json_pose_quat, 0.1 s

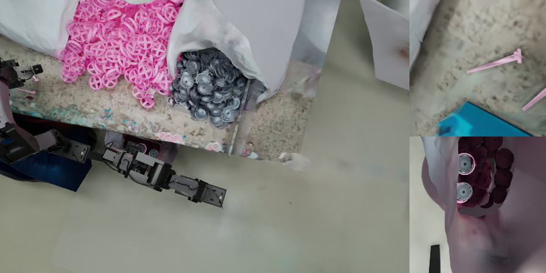R 63 37 -81, 26 17 -95, 97 -2 26, 86. L 227 527 157, 37 32 -88, -76 -45 -48, 29. Camera 17 -303 1351, 16 3 -99, 30 -95 1
{"right": {"position": [0.063, 0.037, -0.081], "rotation": [0.032, 0.696, 0.701, 0.152], "gripper": 0.086}, "left": {"position": [0.227, 0.527, 0.157], "rotation": [0.235, -0.847, 0.470, -0.086], "gripper": 0.029}}

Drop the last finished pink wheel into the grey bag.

{"right": {"position": [0.061, 0.003, 0.001], "rotation": [0.027, 0.718, 0.681, 0.140]}, "left": {"rotation": [0.235, -0.846, 0.470, -0.086]}}
